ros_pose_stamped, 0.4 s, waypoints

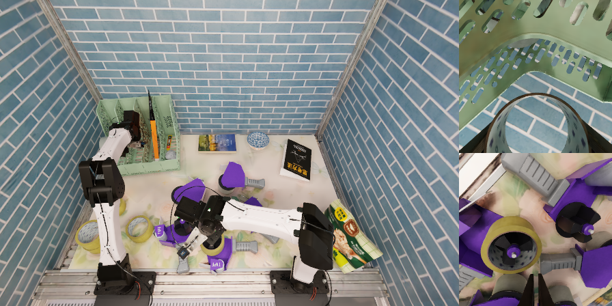R 138 29 129, 16 18 -97, 62 75 24, 5. L 520 478 154, 20 80 -56, -87 -12 -48, 80. Camera -124 -48 880, 64 -1 -77, -1 -100 1
right_pose: {position: {x: 0.1380, y: 0.0292, z: 0.1285}, orientation: {x: 0.337, y: 0.934, z: 0.113, w: 0.044}}
right_gripper: {position: 0.0050}
left_pose: {position: {x: 0.5198, y: 0.4781, z: 0.1544}, orientation: {x: -0.731, y: 0.497, z: 0.162, w: 0.440}}
left_gripper: {position: 0.0797}

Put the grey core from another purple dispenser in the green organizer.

right_gripper: {position: 0.0040}
left_pose: {position: {x: 0.5194, y: 0.4782, z: 0.1513}, orientation: {x: -0.732, y: 0.497, z: 0.162, w: 0.436}}
left_gripper: {position: 0.0685}
